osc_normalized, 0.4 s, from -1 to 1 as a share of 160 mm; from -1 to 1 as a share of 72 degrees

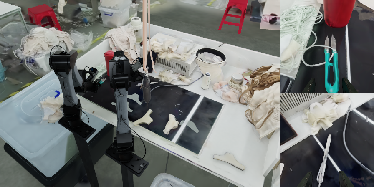R 469 74 89, 69 -37 -62, -53 -85 -8, 40. L 310 311 16, 81 15 -56, 18 -98 1, 41. Camera -423 -553 944, 60 43 -68, 58 -82 0

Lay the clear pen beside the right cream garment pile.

[0.135, -0.021, -0.171, -0.030, 0.064, -0.069, 0.14, -0.001, 0.000, 0.002, 0.000, 0.000, 0.000, 0.10]
